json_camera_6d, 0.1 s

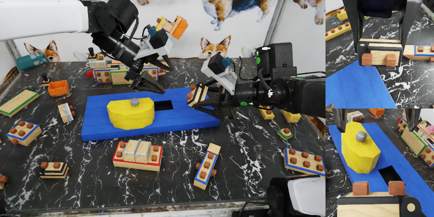R 102 -31 550, -81 3 58, 34 -79 52, 64. L 7 -78 538, 81 52 27, -33 78 -53, 76. Camera 505, 0 -74 -67
{"right": {"position": [0.102, -0.031, 0.550], "rotation": [-0.473, -0.618, -0.628, 0.337, -0.786, 0.519], "gripper": 0.064}, "left": {"position": [0.007, -0.078, 0.538], "rotation": [0.487, -0.342, -0.804, -0.330, 0.780, -0.532], "gripper": 0.076}}

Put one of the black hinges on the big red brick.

{"right": {"position": [0.102, -0.032, 0.548], "rotation": [-0.462, -0.612, -0.642, 0.336, -0.791, 0.512], "gripper": 0.024}, "left": {"position": [0.011, -0.078, 0.533], "rotation": [0.450, -0.349, -0.822, -0.340, 0.785, -0.518], "gripper": 0.076}}
